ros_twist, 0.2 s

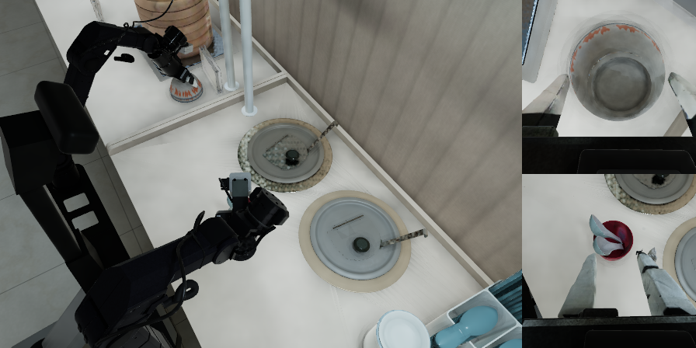R 311 -211 209, 42 61 -67, 83 -56 0, 40. L 480 431 54, 41 14 -90, 33 -94 0, 101. Camera 113 -559 920, 33 47 -82, 81 -59 -1

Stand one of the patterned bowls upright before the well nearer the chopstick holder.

right_twist: {linear: {x: 0.000, y: 0.000, z: 0.000}, angular: {x: 0.00, y: 0.00, z: 0.00}}
right_gripper: {position: 0.040}
left_twist: {linear: {x: 0.001, y: 0.000, z: -0.004}, angular: {x: 0.01, y: -0.01, z: 0.00}}
left_gripper: {position: 0.085}
